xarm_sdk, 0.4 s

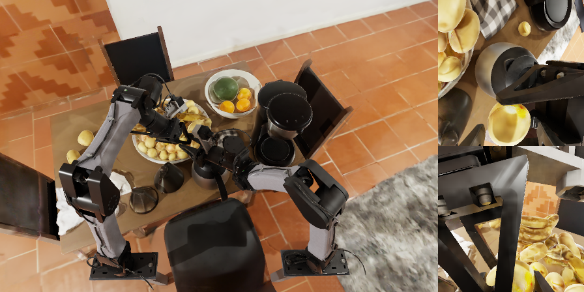R 350 105 201, 47 89 -2, 89 -47 -1, 43. L 345 116 212, -3 -56 -83, -38 -76 53, 51. Camera -103 4 934, 51 -1 -86, -2 -100 0
right.set_servo_cartesian([350.0, 105.0, 201.1, -143.3, -88.9, 25.6])
right.set_gripper_position(397)
left.set_servo_cartesian([345.4, 116.2, 212.0, 147.3, -11.0, -19.3])
left.set_gripper_position(469)

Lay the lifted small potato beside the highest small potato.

right.set_servo_cartesian([339.7, 58.9, 196.5, -164.2, -81.9, 43.5])
right.set_gripper_position(0)
left.set_servo_cartesian([355.2, 147.3, 226.0, 150.7, -15.4, -18.8])
left.set_gripper_position(476)
